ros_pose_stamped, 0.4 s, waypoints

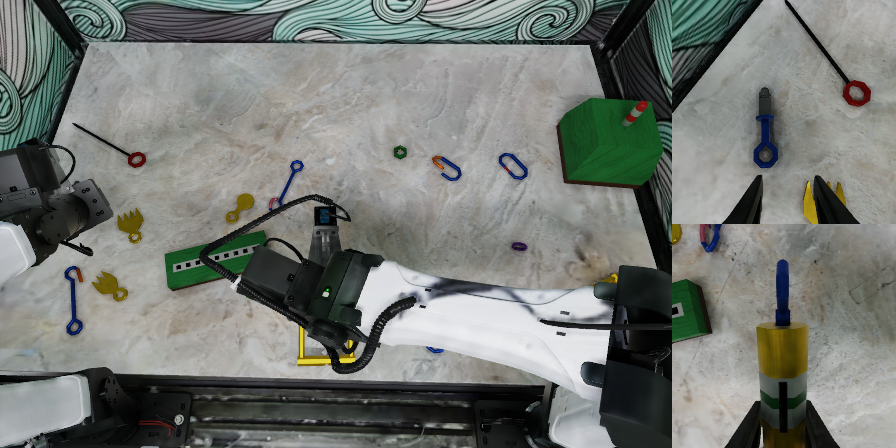R 187 13 78, 41 9 -91, 6 -100 -7, 28. L 324 421 63, 57 28 -78, 49 -87 4, 36. Camera -2 -18 698, 42 3 -91, 2 -100 -2
right_pose: {position: {x: 0.1865, y: 0.0126, z: 0.0779}, orientation: {x: -0.976, y: -0.021, z: -0.212, w: 0.040}}
right_gripper: {position: 0.0283}
left_pose: {position: {x: 0.3238, y: 0.4208, z: 0.0630}, orientation: {x: -0.910, y: -0.243, z: -0.329, w: 0.067}}
left_gripper: {position: 0.0364}

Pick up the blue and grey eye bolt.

right_pose: {position: {x: 0.1901, y: 0.0078, z: 0.0598}, orientation: {x: -0.973, y: -0.009, z: -0.229, w: 0.008}}
right_gripper: {position: 0.0000}
left_pose: {position: {x: 0.3191, y: 0.4357, z: 0.0668}, orientation: {x: -0.904, y: -0.255, z: -0.329, w: 0.094}}
left_gripper: {position: 0.0375}
